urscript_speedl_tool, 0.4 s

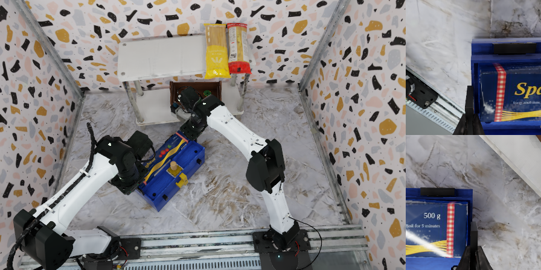R -51 798 508, -28 94 21, 63 2 77, 7. L -232 790 291, -5 100 1, 63 3 77, 7. Camera 949, 0 85 53, 100 0 0

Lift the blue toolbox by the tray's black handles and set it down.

speedl(in_tool([0.031, -0.001, -0.047, 0.00, 0.04, 0.00]), a=5) # right
rq_move(255) # right
speedl(in_tool([0.006, 0.010, -0.051, -0.02, -0.01, 0.02]), a=5) # left
rq_move(255) # left
